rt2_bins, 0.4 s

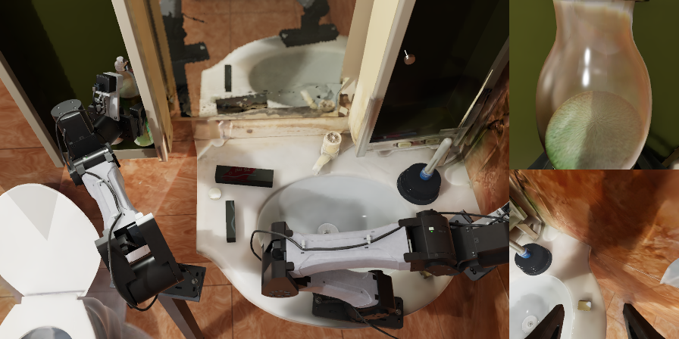R 97 -406 251, 49 -56 -67, -75 -67 0, 58. L 315 324 256, 95 -22 -25, -21 -98 5, 58. Camera -271 -38 1051, 49 8 -87, 15 -99 0

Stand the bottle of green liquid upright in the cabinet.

0 128 128 128 128 128 128 94 128 128 128 127 128 128 122
